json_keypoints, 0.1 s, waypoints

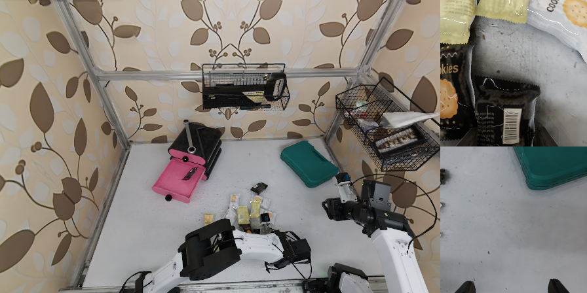R 235 -339 180, 64 5 -76, 8 -100 0, 55. L 174 -98 15, 56 6 -82, 8 -100 -2, 42. Camera -127 76 870, 69 -2 -72, -4 -100 0
{"right": {"points": [157.5, -345.5, 271.9, 231.6, -301.8, 180.3, 237.7, -376.5, 180.2]}, "left": {"points": [106.2, -105.9, 114.1, 176.5, -129.2, 14.7, 171.4, -67.4, 16.0]}}

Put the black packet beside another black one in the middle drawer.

{"right": {"points": [157.9, -345.1, 272.4, 231.6, -301.3, 180.3, 238.0, -376.4, 180.6]}, "left": {"points": [103.8, -99.5, 136.1, 174.9, -122.6, 37.7, 169.9, -64.4, 37.8]}}
